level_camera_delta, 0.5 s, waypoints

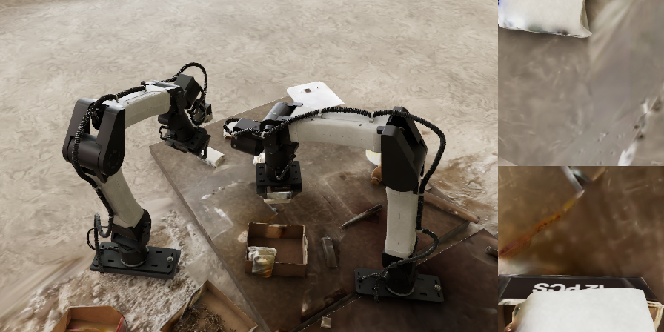R 74 776 710, 7 99 13, 100 -7 1, 56. L -149 798 890, 20 95 24, 87 -6 -49, 61. Camera 919, 0 69 72, 100 0 0

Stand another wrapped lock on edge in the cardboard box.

R468502433470516509474 L496489550522514493499
